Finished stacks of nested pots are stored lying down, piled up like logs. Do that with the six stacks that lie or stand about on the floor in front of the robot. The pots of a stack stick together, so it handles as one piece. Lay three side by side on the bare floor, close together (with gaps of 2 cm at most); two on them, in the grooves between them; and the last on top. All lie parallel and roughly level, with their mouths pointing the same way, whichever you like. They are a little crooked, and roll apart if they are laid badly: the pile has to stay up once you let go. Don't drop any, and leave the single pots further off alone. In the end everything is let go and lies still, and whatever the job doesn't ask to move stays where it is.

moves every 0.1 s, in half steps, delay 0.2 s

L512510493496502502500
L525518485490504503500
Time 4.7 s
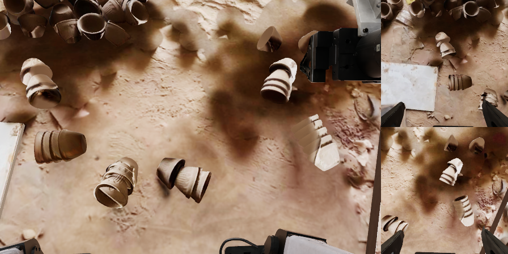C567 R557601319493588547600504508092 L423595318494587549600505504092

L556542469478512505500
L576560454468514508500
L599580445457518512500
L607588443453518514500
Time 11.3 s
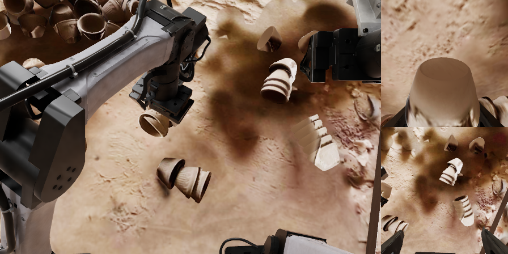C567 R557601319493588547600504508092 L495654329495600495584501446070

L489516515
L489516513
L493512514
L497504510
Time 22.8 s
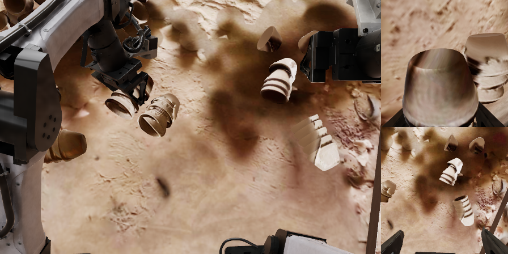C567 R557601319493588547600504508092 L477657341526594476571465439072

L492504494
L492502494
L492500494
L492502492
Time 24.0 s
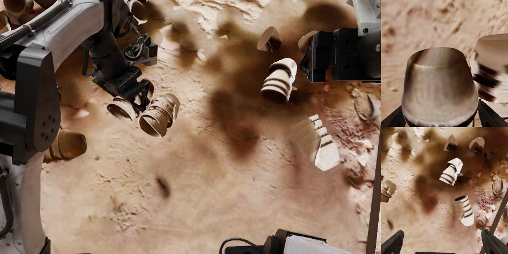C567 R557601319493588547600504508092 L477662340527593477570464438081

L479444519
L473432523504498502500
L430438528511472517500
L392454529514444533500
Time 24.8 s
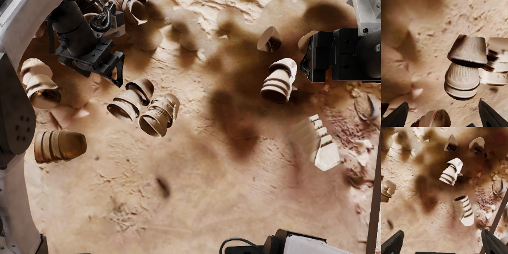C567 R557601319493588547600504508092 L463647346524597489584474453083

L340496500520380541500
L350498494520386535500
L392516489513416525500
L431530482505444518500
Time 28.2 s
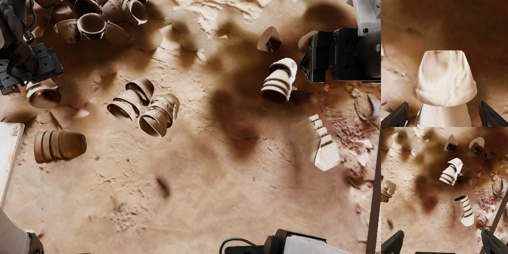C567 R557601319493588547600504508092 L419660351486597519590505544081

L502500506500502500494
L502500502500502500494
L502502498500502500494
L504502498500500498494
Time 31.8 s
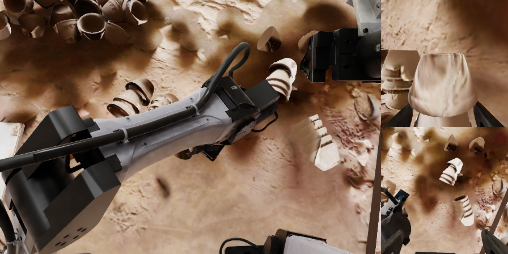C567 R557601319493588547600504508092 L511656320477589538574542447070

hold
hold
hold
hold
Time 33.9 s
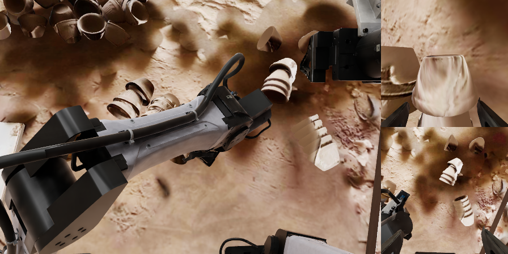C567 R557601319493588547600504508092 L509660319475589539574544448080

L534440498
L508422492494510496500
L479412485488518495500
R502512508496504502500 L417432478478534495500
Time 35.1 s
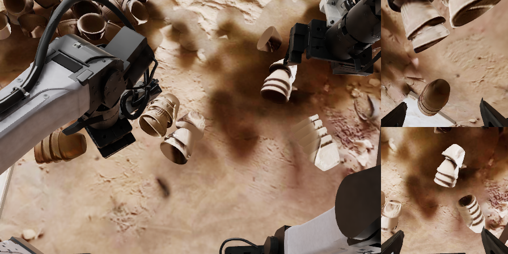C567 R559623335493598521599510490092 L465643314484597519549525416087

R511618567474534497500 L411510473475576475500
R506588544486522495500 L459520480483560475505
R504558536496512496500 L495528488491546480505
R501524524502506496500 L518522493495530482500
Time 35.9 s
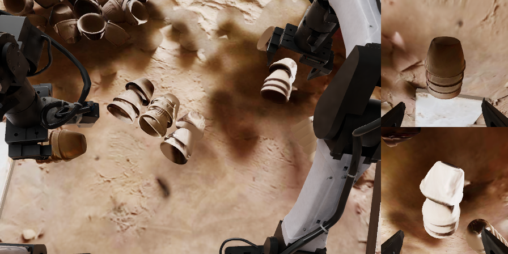C567 R561650352495600499594504466092 L440646309496600503511504401091

R497504510 L518504499499502486500
R500504508 L516504499499502488500
R500502508 L510504499500502492500
R502500506 L506502500
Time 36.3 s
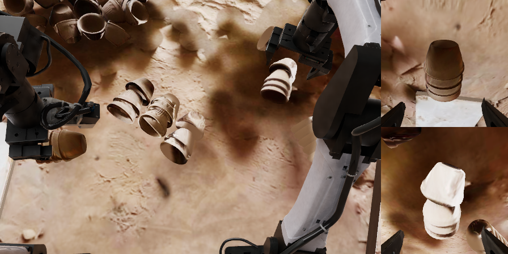C567 R561650352496600499594504466092 L441646309499600503510503401091

hold
hold
hold
hold
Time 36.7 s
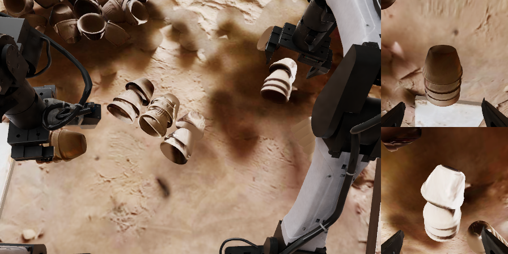C567 R561650353496600500594503466092 L443646308502600503509502400091

R498516498
R498532494
R497560484
R495580474492498502500
R495572476494498502500
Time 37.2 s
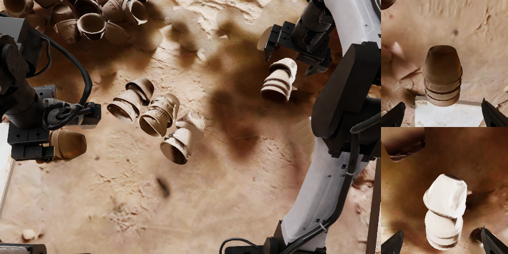C567 R561653355497600503594504466092 L443646308503600503509502400091

R495560476494498502500
R497538482492498502500
R497522486492498502500
R499516488492498502500
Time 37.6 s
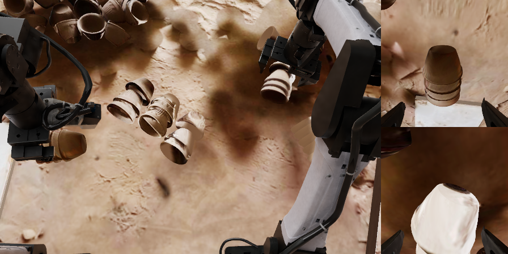C567 R561664355497600504594504466092 L443646308503600503509502400091

R497510488494498502500
R499504490496498500495
R499502490496498500495
R499502490496498500494
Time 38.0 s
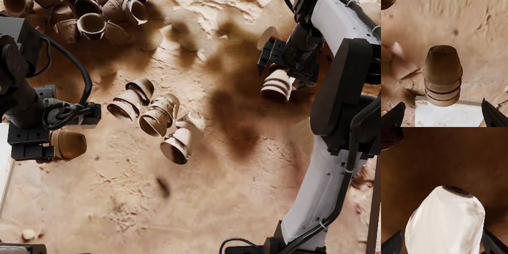C567 R561666355497600502594504466091 L443646308503600503509502400091

R499502490496498502494
R499502490498500502494
R498502494498500500494
R498502494498500500494
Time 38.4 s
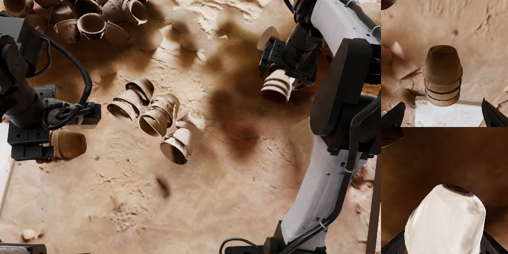C567 R561666354497600501594503466084 L443646308503600503509502400091

R498502494498500500494
R498502494498500500494
R500502494498500500494
R500502494498500500494
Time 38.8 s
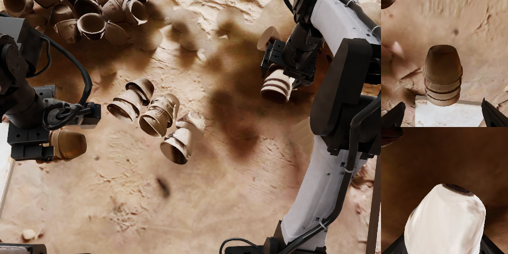C567 R561666354497600501594503466074 L442646308502600503509502400091

R500502496498500500494
R498502496500500502494
R498502496500500502495
R498502496500500502495
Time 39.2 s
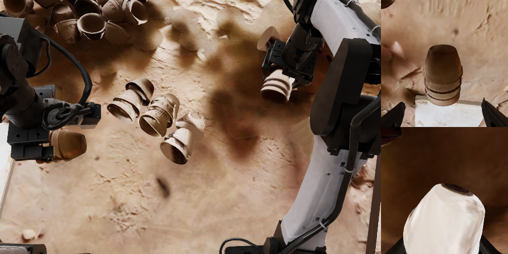C567 R561666354497600501594503466069 L442646308502600503509502400091

R498486500500500502507
R500470504
R470442494500502500500
R442416491506504500500
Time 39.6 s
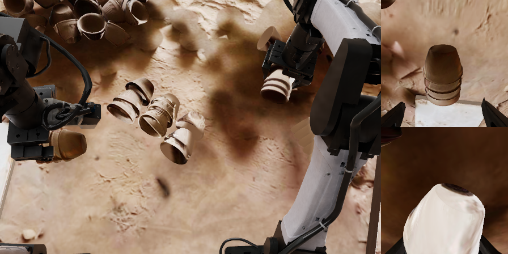C567 R561666353497600500594503466069 L442646308502600503509503400091

R397402485516508499500
R367388469522514499500
R353390446520520499500
R351404434516526501500
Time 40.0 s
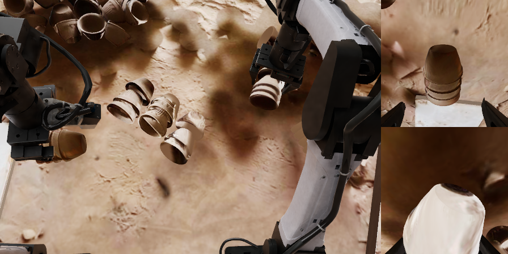C567 R549660346497600493595500467069 L442646308502600503509503400091

R351418430512530501500
R353424430510532503500
R351422430512532503500
R351418432514532505500
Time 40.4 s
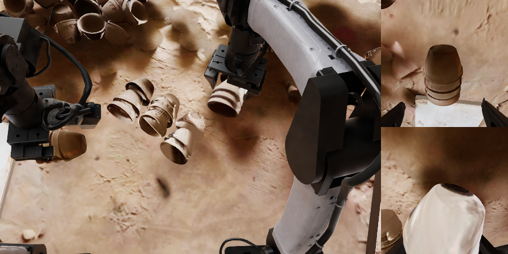C567 R523648333500600495594498465069 L442646308502600503509503400091

R371440443518532507500
R392464452519532511500
R437490479515528511500
R470506498512522509500
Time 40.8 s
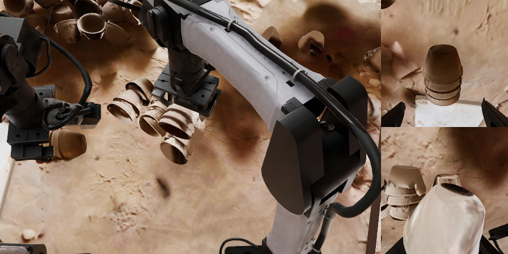C567 R499644319503600494591495459069 L442646308502600503509503400091

R490498509510516507500
R495486512510512507500
R495478514510508507500
R497476516510506507500
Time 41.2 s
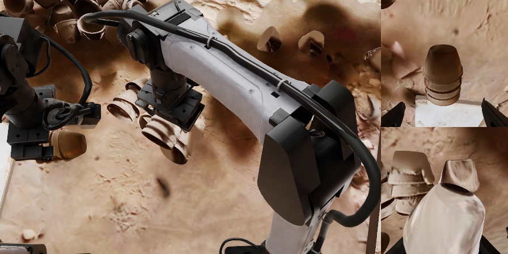C567 R494647315502600496588496452069 L442646308502600503509503400091

R497476516510506507500
R497476516510506507500
R495476514510504507500
R495478512508502506500
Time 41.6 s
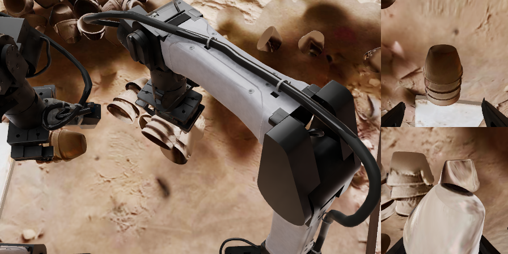C567 R494647316502600496587496451069 L442646308502600503509503400091

R495482510508502504500
R495488510
R498492508
R498492508
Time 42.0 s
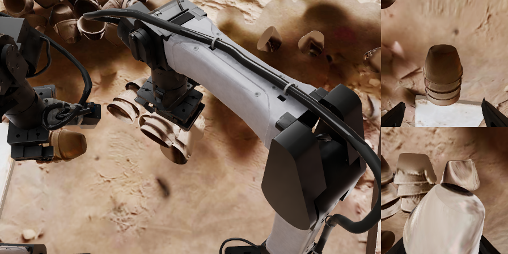C567 R493646316500600499586499449069 L442646308502600503509503400091

R500494506
R500496504
hold
hold
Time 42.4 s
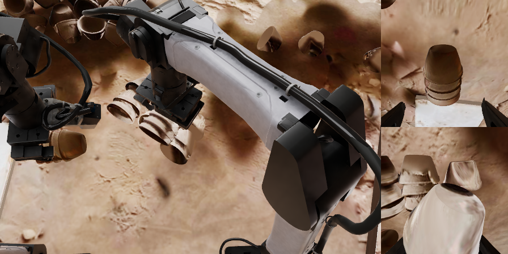C567 R493645317499600500586501449069 L442646308502600503509503400091

R506514498500502502500
R510528495498504506500
R512536491496504504500
R513544481488502497500
R505540480488500497500
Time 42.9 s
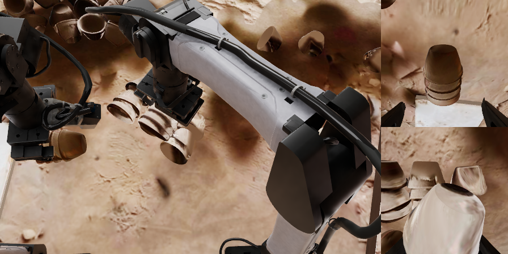C567 R493645320496600505585506448069 L442646308502600503509503400091

R503538480488498497500
R505540478488498497500
R505538478488498497500
R505534478486498497500
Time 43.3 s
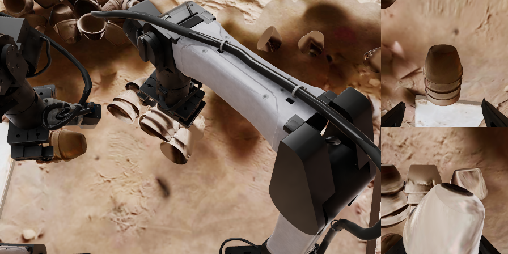C567 R493647320496600505585507447069 L442646308502600503509503400091

R503530480488498497500
R503530480488498497522
R503530480488498497522
R505530480488498495512
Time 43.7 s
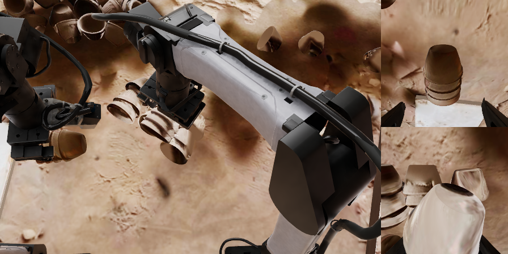C567 R493648320495600505585507447074 L442646308502600503509503400091

R505530480488498495500
R505528480488498495500
R503524486490498497500
R500510492492498498500
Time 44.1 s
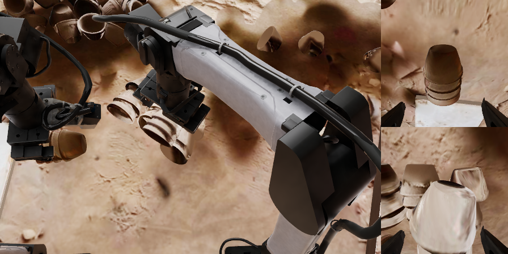C567 R493649319496600504585506447090 L442646308502600503509503400091

R498500498494500498500
R498486502
R494472508
R487444515
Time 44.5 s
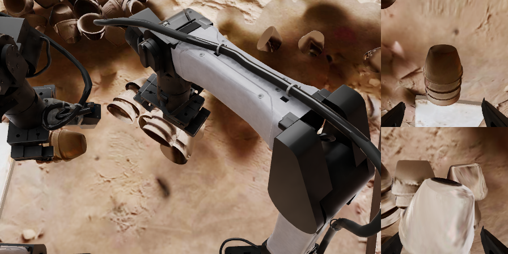C567 R494650317497600500585503447090 L442646308502600503509503400091

R487426519
R527418519502486502500
R569418520498472500500
R626454510494454500500
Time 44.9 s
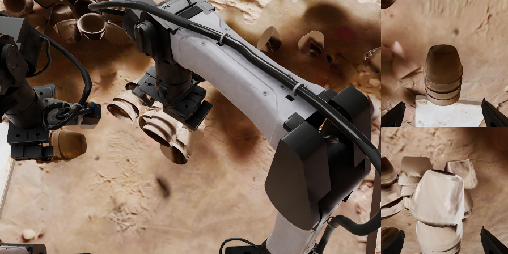C567 R494642317498600498585501447090 L442646308502600503509503400091

R656482504494440502500
R673504493490428501500
R675514493488420501500
R674520495486414501500
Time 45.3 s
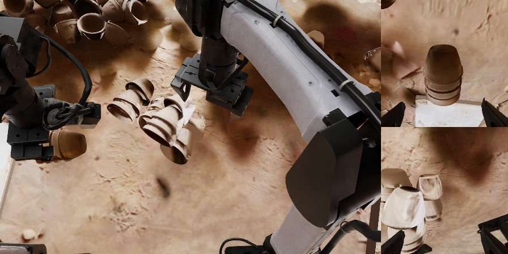C567 R516637318499600491592497460090 L442646308502600503509503400091

R676522497484412501500
R676520497484410503500
R678524499482410505500
R662534496478416505500
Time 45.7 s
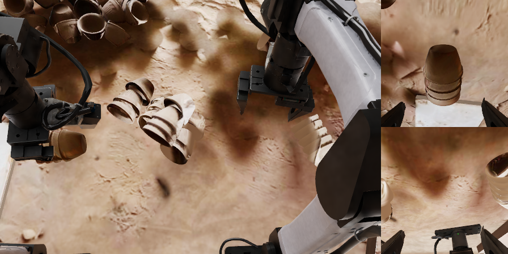C567 R546640317500598482599499490090 L442646308502600503509503400091

R648540498476420505500
R598538509486438503500
R559534517492456500500
R527518515498472498500
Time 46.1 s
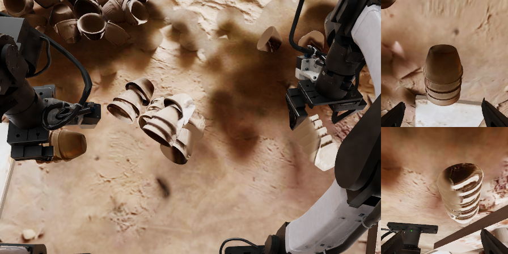C567 R570645314501596472598504519090 L442646308502600503509503400091

R514508509496482498500
R510502505496490498500
R508502502498494498500
R508502504
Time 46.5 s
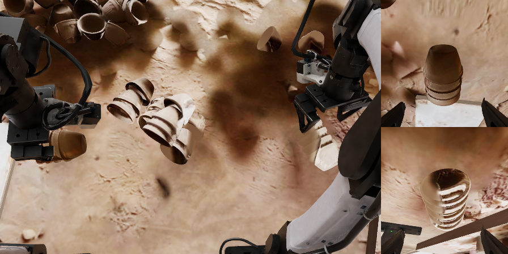C567 R577649316505596471594506534090 L442646308502600503509503400091

R506502502
R506502504
R504502504
R504500504
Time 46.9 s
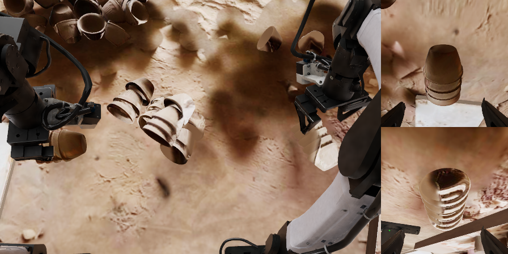C567 R577650316506595471593506536090 L442646308502600503509503400091

R502498504
R502498504
R500496504
R500496504
R500498504
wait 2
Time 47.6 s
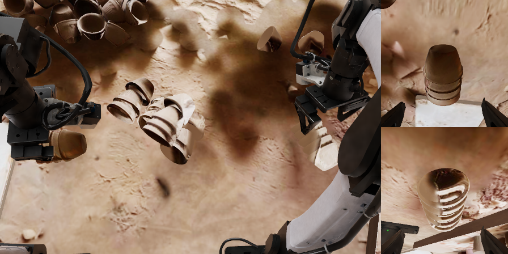C567 R578650316506595470593505537090 L442646308502600503509503400091

hold
L498518496
L496534492502498500500
L495564484
L495586476492498500500
L497584476490498499500
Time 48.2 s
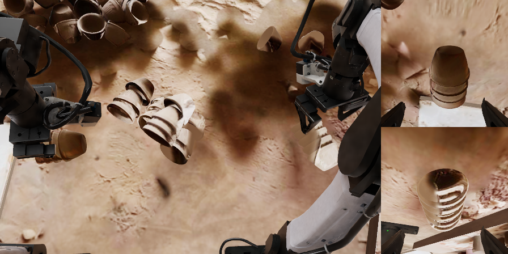C567 R578650316506595470593505537090 L442647310502600507509507401091

L499578476488498499500
L499558482486500499500
L501538486486500499500
L501526486488500499500
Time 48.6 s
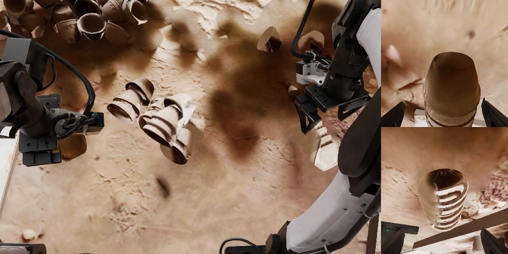C567 R578650316506595470593505537090 L442657311502599510510510401091

L501520488492500500500
L501518488492500500495
L501518488492500500495
L501518488492500500494
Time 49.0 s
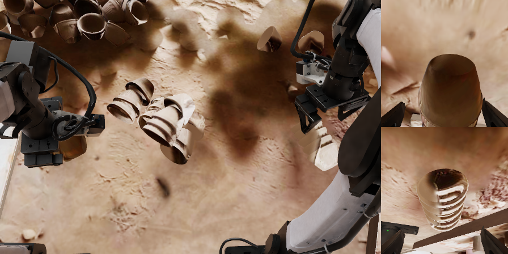C567 R578650316506595471593505537090 L442660310502600507510507401091

L501518488492500500494
L501516488492500500494
L501512490494500500494
L500510492496500500494
